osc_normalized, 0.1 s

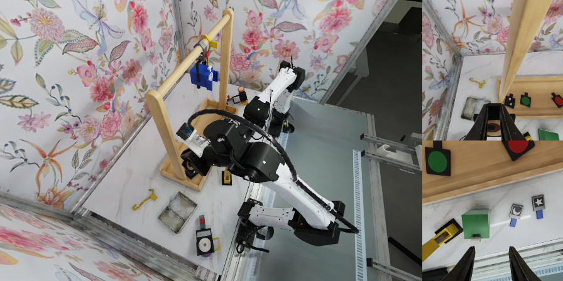R 162 5 140, 23 -6 -97, -26 -96 -1, 46. L 275 279 389, 85 -2 -53, -4 -100 -3, 17. Camera 92 508 883, 22 -52 -83, -92 -38 -1

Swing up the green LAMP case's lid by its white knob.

[-0.012, 0.064, -0.013, 0.005, 0.016, 0.008, 0.04, 0.012, 0.075, -0.049, 0.007, 0.042, 0.004, 0.76]
